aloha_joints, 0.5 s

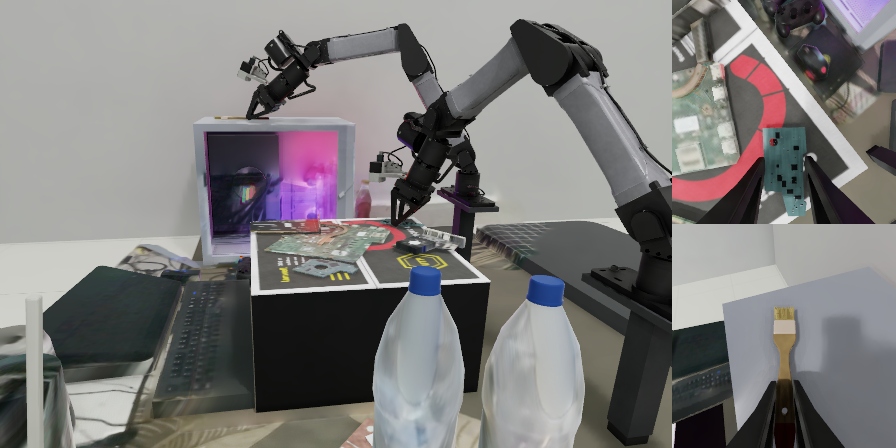R joints -19 121 113 -31 2 -1, 559 -510 431, 71 -27 -65, -35 -94 1, 18. L joints -67 130 96 -35 -12 -27, 237 -142 229, 34 -22 -91, -61 -79 -4, 44. Camera 543 806 507, -16 -94 -29, -99 16 1
[-1.166, 2.264, 1.671, -0.615, -0.217, -0.472, 0.47, -0.337, 2.105, 1.965, -0.549, 0.027, -0.011, 0.20]

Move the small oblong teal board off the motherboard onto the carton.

[-1.172, 2.288, 1.707, -0.607, -0.185, -0.449, 0.00, -0.345, 2.138, 1.984, -0.539, 0.009, -0.004, 0.00]
